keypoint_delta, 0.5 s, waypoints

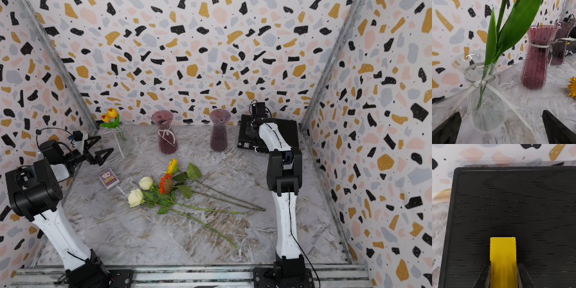R 213 791 763, 10 78 62, 99 1 -16, 26. L -474 746 627, 67 9 74, 74 0 -67, 97. Camera 888, 1 76 65, 100 -2 0

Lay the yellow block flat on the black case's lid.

R500508499526501495475501503 L501500500503500497496501503
